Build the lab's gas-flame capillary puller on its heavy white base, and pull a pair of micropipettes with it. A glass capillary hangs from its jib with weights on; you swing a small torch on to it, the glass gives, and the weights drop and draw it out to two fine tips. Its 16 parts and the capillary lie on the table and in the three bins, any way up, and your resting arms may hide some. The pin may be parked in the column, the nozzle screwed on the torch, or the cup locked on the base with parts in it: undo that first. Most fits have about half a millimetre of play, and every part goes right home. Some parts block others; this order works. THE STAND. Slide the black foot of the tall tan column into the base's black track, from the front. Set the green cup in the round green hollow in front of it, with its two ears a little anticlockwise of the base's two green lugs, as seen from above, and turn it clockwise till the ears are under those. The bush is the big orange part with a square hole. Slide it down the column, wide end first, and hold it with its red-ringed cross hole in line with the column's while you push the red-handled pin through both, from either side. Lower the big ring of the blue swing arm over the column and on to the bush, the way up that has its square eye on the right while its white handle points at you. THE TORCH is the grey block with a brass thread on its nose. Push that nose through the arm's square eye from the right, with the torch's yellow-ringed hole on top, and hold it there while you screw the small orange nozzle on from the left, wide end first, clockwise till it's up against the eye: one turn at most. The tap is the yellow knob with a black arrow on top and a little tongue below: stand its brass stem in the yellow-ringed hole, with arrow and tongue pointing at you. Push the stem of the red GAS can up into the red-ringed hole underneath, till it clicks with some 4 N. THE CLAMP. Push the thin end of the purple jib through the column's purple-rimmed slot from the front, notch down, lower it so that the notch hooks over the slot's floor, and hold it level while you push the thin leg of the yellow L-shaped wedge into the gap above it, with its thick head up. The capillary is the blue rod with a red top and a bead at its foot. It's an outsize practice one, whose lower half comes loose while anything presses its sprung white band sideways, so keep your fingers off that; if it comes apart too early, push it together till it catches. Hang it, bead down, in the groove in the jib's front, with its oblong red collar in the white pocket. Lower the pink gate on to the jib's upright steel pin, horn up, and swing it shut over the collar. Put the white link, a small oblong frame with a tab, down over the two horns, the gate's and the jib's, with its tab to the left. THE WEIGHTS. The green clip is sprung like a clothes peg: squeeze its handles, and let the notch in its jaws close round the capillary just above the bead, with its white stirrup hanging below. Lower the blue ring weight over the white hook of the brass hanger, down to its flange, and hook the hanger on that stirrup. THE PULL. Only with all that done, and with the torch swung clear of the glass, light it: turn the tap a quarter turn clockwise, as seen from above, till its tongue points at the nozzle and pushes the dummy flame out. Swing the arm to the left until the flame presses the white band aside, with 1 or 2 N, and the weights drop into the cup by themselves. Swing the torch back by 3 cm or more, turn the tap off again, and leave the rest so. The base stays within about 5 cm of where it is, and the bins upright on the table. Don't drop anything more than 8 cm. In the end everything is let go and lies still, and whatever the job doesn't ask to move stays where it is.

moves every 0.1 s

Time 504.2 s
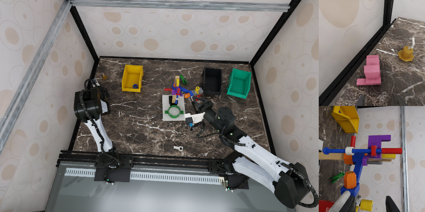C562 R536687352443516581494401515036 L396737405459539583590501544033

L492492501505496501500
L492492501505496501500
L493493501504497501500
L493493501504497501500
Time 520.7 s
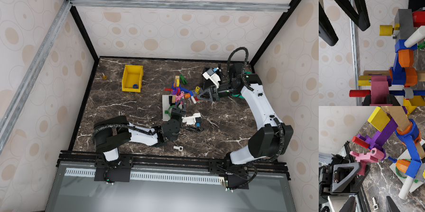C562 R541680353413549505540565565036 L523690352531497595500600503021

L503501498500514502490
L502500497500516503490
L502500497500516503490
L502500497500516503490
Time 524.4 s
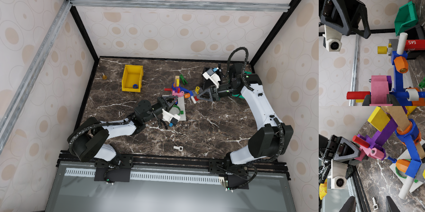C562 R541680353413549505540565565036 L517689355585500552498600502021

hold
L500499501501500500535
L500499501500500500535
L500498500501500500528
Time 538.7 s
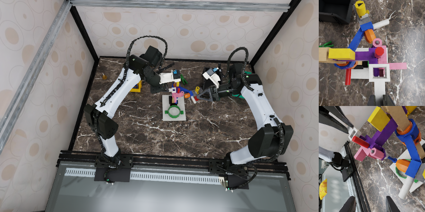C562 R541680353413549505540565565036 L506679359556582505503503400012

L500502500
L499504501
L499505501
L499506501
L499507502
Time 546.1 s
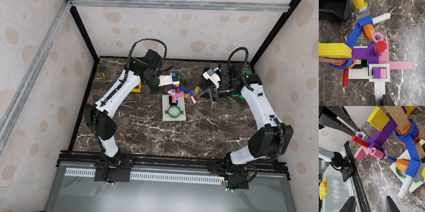C562 R541680353413549505540565565036 L505683360556582503502503400012

hold
hold
hold
hold
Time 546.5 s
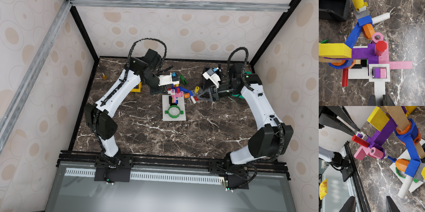C562 R541680353413549505540565565036 L505683360556583503502502400012

hold
R501501502502504497500 L500500499500500500532
R502502504503508494500 L500500500500500499532
R504502506505511491500 L501500500500500499524
R504502509507513489500
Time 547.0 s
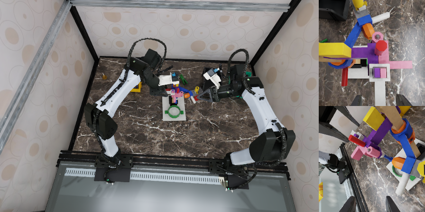C562 R542680353416552511547561564036 L504684360556583502502502400042

R504502507509516487500 L499501496499501500500
R505504504509519485500 L497503492497502501500
R506502504510519485500 L488491491498503501500
R508499507510519487500 L479478492498504500500
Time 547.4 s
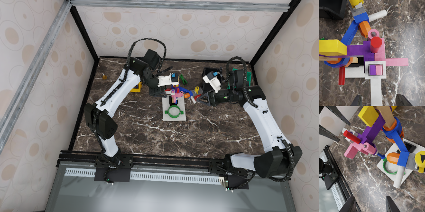C562 R542680349425561526562549561036 L503683358555583500501500400042

R509501511510518488500 L473466494499505499500
R509503511509518488500 L470473504501506496500
R508501510509518488500 L468488510501506494500
R509498510510518488500 L466501516501506493500
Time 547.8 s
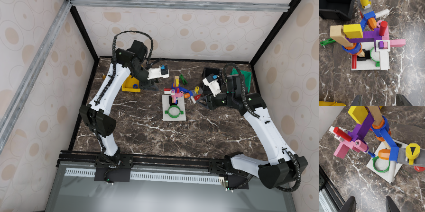C562 R543681348437568538574537556036 L492675363559581502500503400042

R508496512509515492500 L480503511501506495500
R509496512510515492500 L482505511501506496500
R508496512510515492500 L481506512501505497500
R507495510511515491500 L475508518502504497500
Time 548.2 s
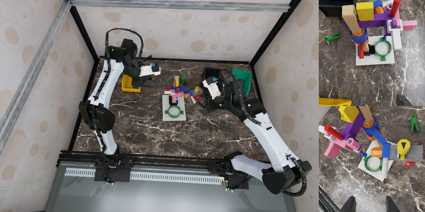C562 R543682347448571547582527550036 L484678369562579501498504400042

R507492511511514493500 L476506517502502498500
R507493514514515492500 L482511514501502500500
R505495515517517490500 L487514513501503502500
R502509518517515489500 L487518514500502503500
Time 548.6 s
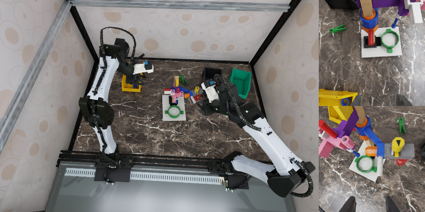C562 R543683345459572556588514546036 L477682376561579502498504400042

R502520523516513490500 L485520517500501505500
R504518525514512493500 L486516514501500505500
R502511524511509496500 L484519517501500506500
R497503522509506499500 L480523520501500507500
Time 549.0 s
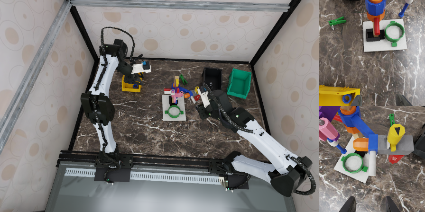C562 R544693347470573562591503541036 L473688380559581501498503400042

R495506520506505500500 L476529524501500508500
R496504516505504500500 L480524518501500508500
R497500514505503501500 L481523518501501508500
R498494513506503502500 L480523519501502508500
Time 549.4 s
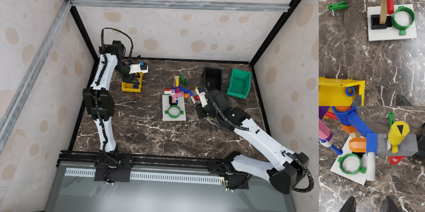C562 R543696349471573561591502541036 L467696387555584501498502400042

R498492512507503502500 L476528524501501509500
R498493511506503501500 L479524516500500507500
R499493511506503501500 L480524515499501508500
R499494510505503501500 L479523517500501508500
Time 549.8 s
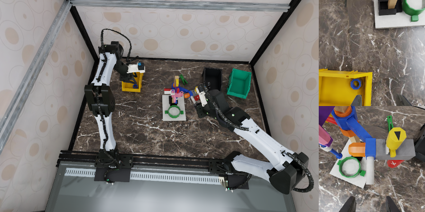C562 R543695351472571564592501539036 L462704394550587501498503400042

R499496507504502501500 L476529521499501509500
R499498504 L480524513498500508500
L479525513498500508500
L479523516499501508500
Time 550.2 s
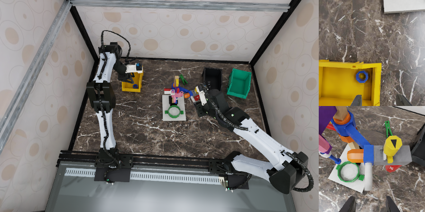C562 R543694352472569567592500538036 L456712400545589501498502400042

L476527522499501508500
L480524513498500507500
L484526508497500507500
L488522507498500506500
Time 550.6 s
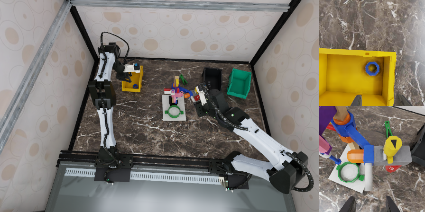C562 R543694352472569567592501538036 L451719407541591502499503400042

L490523511499500505500
L490523512499500505500
L490519509499500505500
L494514504499500504500
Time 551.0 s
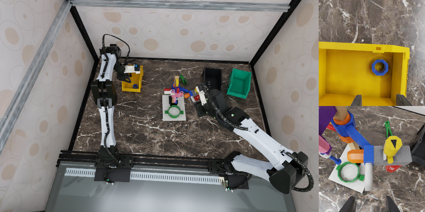C562 R543694352472569567593501538036 L450726411539592502499503400042

L498511499499500503500
L500510496498500503500
L502512494497500502500
L503508494498500502500
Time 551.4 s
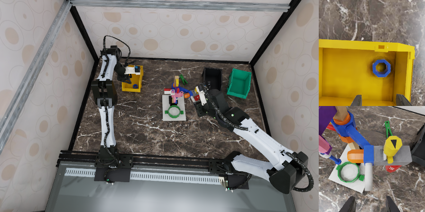C562 R543694352472569567593501538036 L449730411539592501499502400042

L503507494
L503503494
L502497496
L502492497
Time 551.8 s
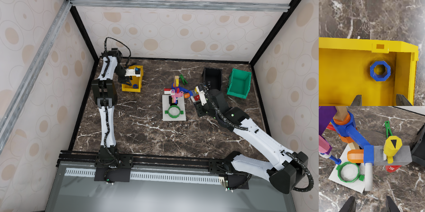C562 R543694352472569567592501538036 L449734411539592500499501400042

L502491496
L502490495
L502490495
L502490496
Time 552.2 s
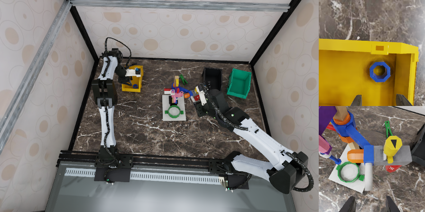C562 R543694352472569567592501538036 L450733410538592500499501400042

L501490497
L500494497
L499498497
L499502497
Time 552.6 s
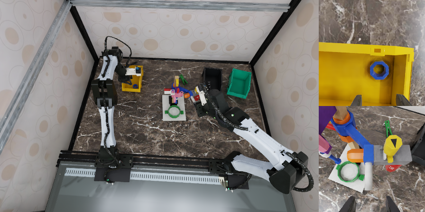C562 R543694352472569566592501538036 L450731410537593501499502400042

L499503498
L500502499
hold
hold
R495503507 L502506503
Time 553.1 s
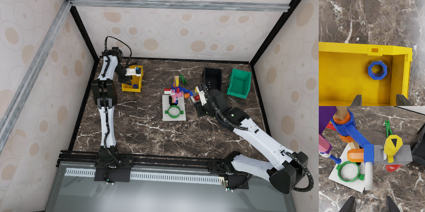C562 R543695352472570566592501538036 L450731409537593500499501400042

R491506513501499502500 L505512505501500500500
R489510518 L507516505
R489509521503499503500 L508521504
R492511518503500501500 L508519504
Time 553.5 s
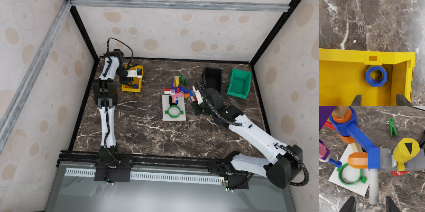C562 R539699355471571564592502539036 L452735409537593499499499400042

R496514516501501500500 L506516505
R498509512 L504508507
R500504509 L504506508503500500500
R501499506503500501500 L504507508503500500500
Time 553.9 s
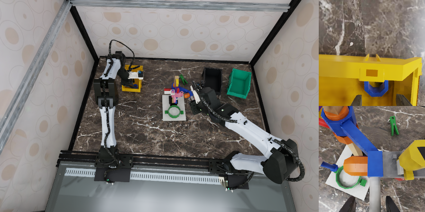C562 R538702358472572564592502539036 L453738409537593499499499400042

R502499505503500501500 L505510506
R502500505 L506512505
R502499504 L505512504
R502498503 L505512504
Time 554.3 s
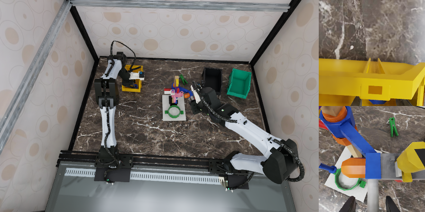C562 R538702359472571564592502539036 L454741409537593500499500400042

R501498502 L504513502500500499500
L504513501
L504509502
L503509502
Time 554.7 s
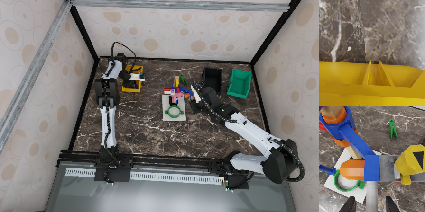C562 R539702359471570565592501539036 L455743409537593500499500400042

L503506502
L503506502
L503506502
L503506502
L503505502
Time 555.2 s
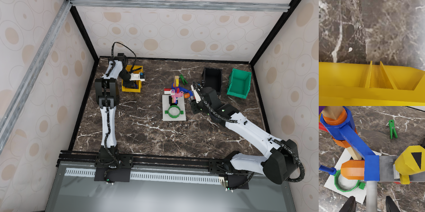C562 R539702359471570565592501539036 L455743409537593500499501400042

L502505501
L501505500
L501505500
L501505500
L501505499
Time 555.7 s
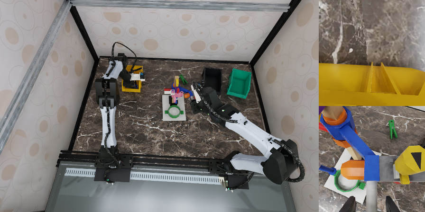C562 R539702359471570565592501539036 L455743409537593500499501400042

L501504499
hold
hold
hold
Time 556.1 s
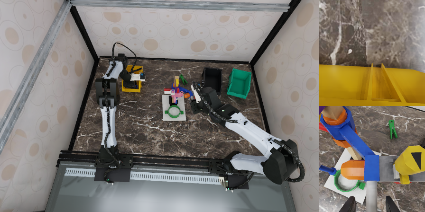C562 R539702359471570565592501539036 L455744410538593500499500400042

R500501500500500500464 L500500500500501500460
R500501500500500500464 L500500500500501500460
R500500500500500500486 L500500500500501501469
R499500500500500500490 L500500500500500501469
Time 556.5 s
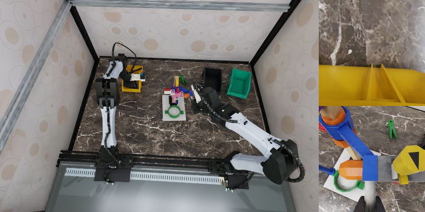C562 R539702359472570566592501539011 L455744409538593500499500400032

R499500500500500500490 L500500500500500501469
R499500500500500500490
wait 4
R500500500500500500534 L494486496498500500490
R500500500500500500534 L489472492496499500490
R500500500500500500524 L485460489494498500490
L487464490495499500490
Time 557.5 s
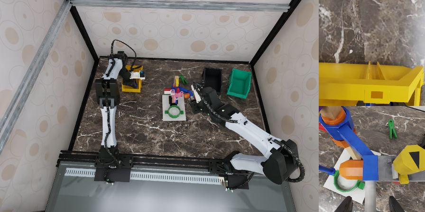C562 R539702359472570566592501539044 L455737409538593498499498400032

L489463494497493500490
L492463497497488500490
L495460501499486500490
R505493488498499499500 L498453507502483499490
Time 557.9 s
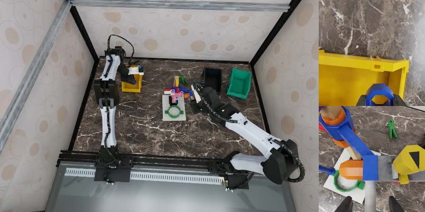C562 R539702359472570565592501539044 L454728409538593499507496400032

R511486476496499497500 L501454507503481499490
R516480466495499497500 L503453507503480499490
R517470479495499499500 L498452510506479499490
R519464497496499500500 L495449514509479499490
